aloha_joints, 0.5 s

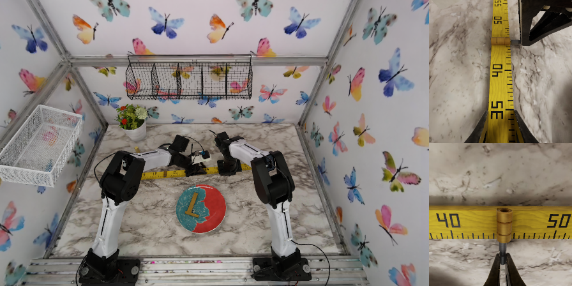R joints 25 124 93 -53 3 17, 390 -135 25, 8 0 -100, 13 -99 1, 7. L joints -26 133 90 -17 38 45, 418 -18 19, 7 -72 -69, -99 -12 2, 30. Camera -121 -63 884, 63 -1 -77, -1 -100 0
[-0.462, 2.322, 1.567, -0.294, 0.666, 0.785, 0.32, 0.433, 2.172, 1.614, -0.931, 0.047, 0.302, 0.07]

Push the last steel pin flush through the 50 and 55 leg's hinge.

[-0.462, 2.322, 1.567, -0.294, 0.666, 0.785, 0.00, 0.424, 2.210, 1.680, -0.966, 0.047, 0.293, 0.00]
